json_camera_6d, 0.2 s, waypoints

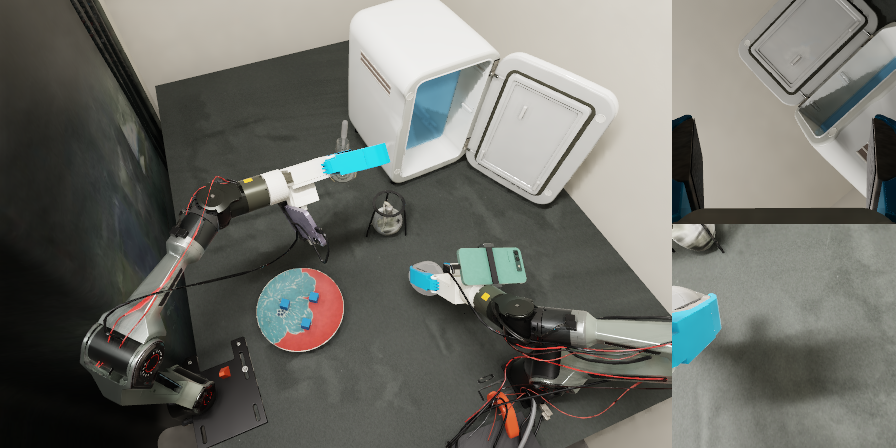R 224 115 956, -27 -11 96, 96 -6 26, 75. L 61 -133 781, 88 -33 35, -40 -8 91, 128. Camera 962, -2 -54 -84
{"right": {"position": [0.224, 0.115, 0.956], "rotation": [-0.028, -0.992, -0.124, 0.963, -0.060, 0.263], "gripper": 0.075}, "left": {"position": [0.061, -0.133, 0.781], "rotation": [0.274, 0.940, 0.205, -0.396, -0.084, 0.914], "gripper": 0.128}}

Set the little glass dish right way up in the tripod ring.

{"right": {"position": [0.201, 0.072, 0.923], "rotation": [0.378, -0.926, -0.004, 0.821, 0.334, 0.462], "gripper": 0.068}, "left": {"position": [0.061, -0.133, 0.781], "rotation": [0.274, 0.940, 0.205, -0.396, -0.084, 0.914], "gripper": 0.128}}
